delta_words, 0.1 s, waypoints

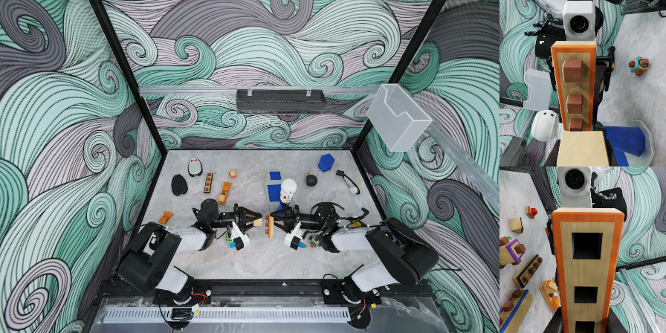R 89 694 349, -99 0 10, 3 -96 27, 31. L 35 699 347, 100 3 8, 0 96 -28, 31. Camera 869, 0 75 66, 100 0 0

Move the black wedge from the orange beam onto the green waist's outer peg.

R right 1 down 6 ccw 2 close 31 L right 2 away 5 cw 1 tipright 1 close 31
